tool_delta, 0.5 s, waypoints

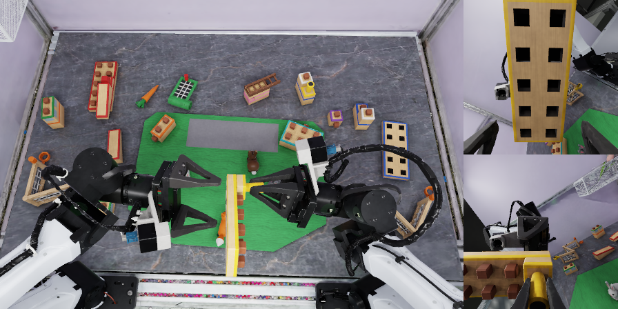R 31 580 175, -97 -21 11, -2 53 85, 16. L -46 575 148, 98 -1 -18, -9 84 -54, 87. Camera 863, -2 93 38, 100 2 0

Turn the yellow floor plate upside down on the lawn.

R502498499500501499484 L500495500502500502499
